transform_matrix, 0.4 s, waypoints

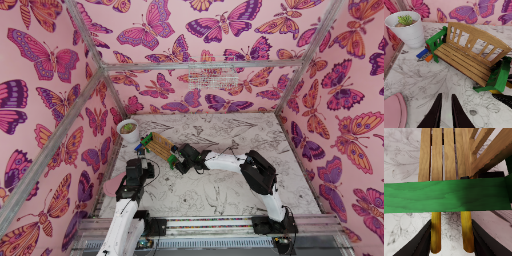R 304 143 51, 34 49 -80, 79 -61 -4, 60. L 267 306 132, 82 0 -58, 1 -100 1, 19. Camera -125 71 887, 64 0 -77, -2 -100 -2
right matrix: 0.508 0.791 0.341 0.304 0.621 -0.611 0.491 0.143 0.597 -0.038 -0.802 0.051; gripper: 0.060
left matrix: 0.579 0.007 0.815 0.267 0.013 -1.000 -0.001 0.306 0.815 0.011 -0.579 0.132; gripper: 0.019

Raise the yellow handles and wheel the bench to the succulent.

right matrix: 0.479 0.793 0.378 0.310 0.572 -0.608 0.550 0.150 0.666 -0.048 -0.745 0.052; gripper: 0.058
left matrix: 0.580 0.007 0.815 0.267 0.013 -1.000 -0.001 0.306 0.815 0.011 -0.580 0.131
